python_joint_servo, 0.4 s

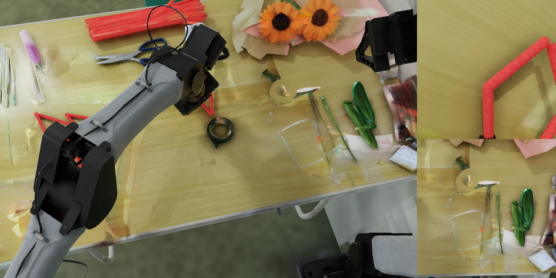R joints -13 78 99 -83 -5 -11, 280 -358 308, 47 -2 -88, -1 -100 1, 92. L joints -44 154 141 -53 -9 -70, 453 -94 18, 39 -16 -90, 40 -86 33, 3. Camera -4 1 703, 44 -13 -89, -23 -97 3
right.servo_j([-0.221, 1.358, 1.720, -1.454, -0.092, -0.200])
right.gripper.move(0.092)
left.servo_j([-0.774, 2.691, 2.459, -0.922, -0.158, -1.224])
left.gripper.move(0.003)

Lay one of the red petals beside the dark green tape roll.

left.servo_j([-0.775, 2.682, 2.435, -0.900, -0.165, -1.224])
left.gripper.move(0.002)
